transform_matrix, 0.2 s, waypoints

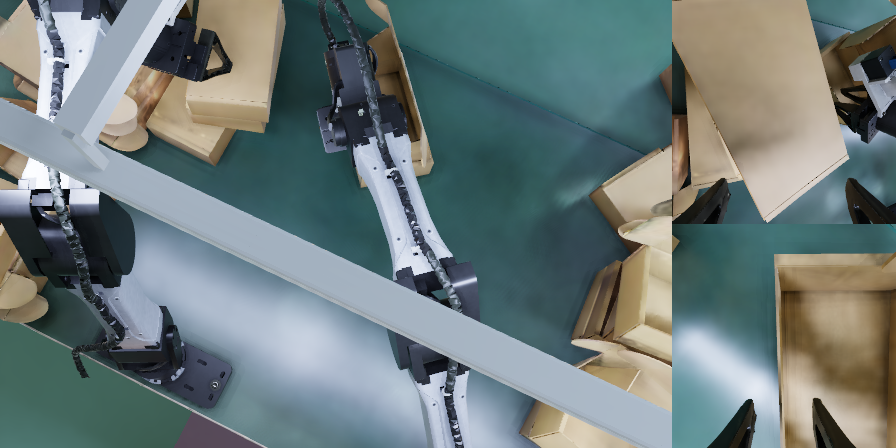R 434 135 58, 30 24 -92, 63 -78 1, 42. L 372 327 212, 35 -36 -87, 0 -92 38, 83. Camera 60 -22 1063, 22 10 -97, 43 -90 0
right matrix: 0.714 0.631 0.304 0.434 0.584 -0.776 0.239 0.135 0.387 0.007 -0.922 0.058; gripper: 0.042
left matrix: 0.938 -0.004 0.346 0.372 0.129 -0.924 -0.360 0.327 0.321 0.383 -0.866 0.212; gripper: 0.083

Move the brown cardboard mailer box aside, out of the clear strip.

right matrix: 0.708 0.636 0.306 0.435 0.588 -0.772 0.243 0.138 0.391 0.008 -0.920 0.043
